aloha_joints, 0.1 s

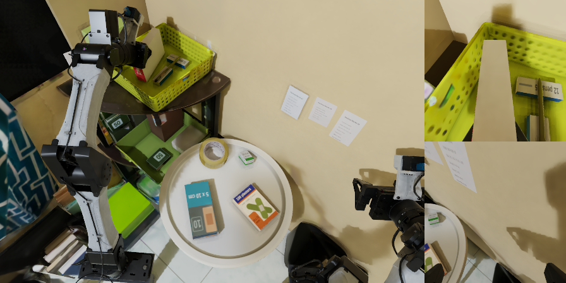R joints -42 38 64 -68 -35 -27, 188 -347 394, 83 2 -55, 2 -100 0, 95. L joints 1 118 133 -51 15 9, 559 279 429, 79 -23 -56, -28 -96 1, 30. Camera -83 31 960, 53 3 -84, 7 -100 1
[0.024, 2.058, 2.319, -0.883, 0.253, 0.160, 0.32, -0.726, 0.667, 1.115, -1.186, -0.605, -0.475, 1.00]

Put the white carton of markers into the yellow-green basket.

[0.027, 2.061, 2.312, -0.862, 0.265, 0.160, 0.20, -0.726, 0.667, 1.115, -1.186, -0.605, -0.475, 1.00]
